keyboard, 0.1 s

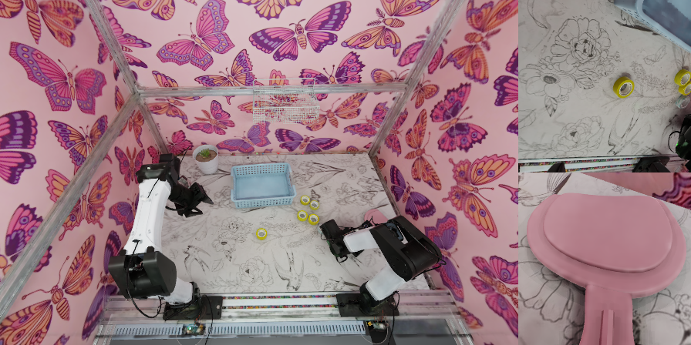R 420 882 370, 78 46 43, 51 -6 -86, 33. L -200 663 393, 44 89 15, 75 -45 49, 51. Camera 895, -1 77 64, 100 1 0

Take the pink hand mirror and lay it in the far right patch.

R> r1 s1 z21
